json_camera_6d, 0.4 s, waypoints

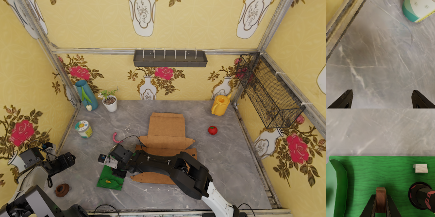R -250 313 801, -61 45 65, 15 -75 65, 12. L -491 270 783, -6 11 99, 87 -47 11, 74. Camera 845, 1 -66 -75
{"right": {"position": [-0.250, 0.313, 0.801], "rotation": [-0.778, -0.493, -0.391, 0.146, -0.746, 0.649], "gripper": 0.012}, "left": {"position": [-0.491, 0.270, 0.783], "rotation": [-0.481, -0.874, 0.067, 0.874, -0.473, 0.108], "gripper": 0.074}}

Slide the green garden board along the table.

{"right": {"position": [-0.234, 0.352, 0.764], "rotation": [-0.782, -0.497, -0.375, 0.160, -0.743, 0.650], "gripper": 0.000}, "left": {"position": [-0.489, 0.317, 0.738], "rotation": [-0.700, -0.663, 0.266, 0.711, -0.607, 0.355], "gripper": 0.066}}
